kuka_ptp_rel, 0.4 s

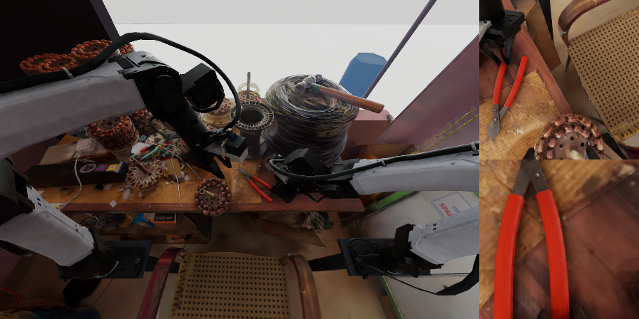R joints 52 95 41 -3 -2 11, 219 -103 18, 30 46 -83, 70 -70 -13, 15. L joints -48 102 98 -74 33 68, 179 63 210, -28 -49 -82, -87 50 0, 30. Camera -39 27 554, 59 -1 -81, -1 -100 0

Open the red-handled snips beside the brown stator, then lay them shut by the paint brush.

R: PTP_REL {A1 -0.07, A2 -5.62, A3 -1.69, A4 -0.83, A5 -0.32, A6 0.15}
R: GRIP(29.6)
L: GRIP(30.6)
